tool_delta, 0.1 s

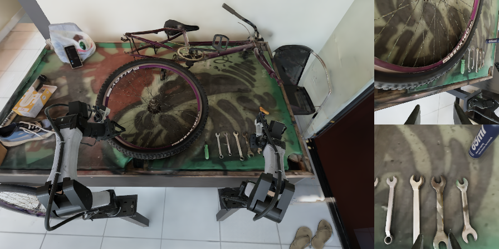R 336 860 461, -4 80 59, 100 4 3, 24. L -303 726 429, 58 72 37, 76 -64 6, 33. Camera 978, -1 84 54, 100 1 0

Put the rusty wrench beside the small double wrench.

R523505484498509497501 L500500500500500500501
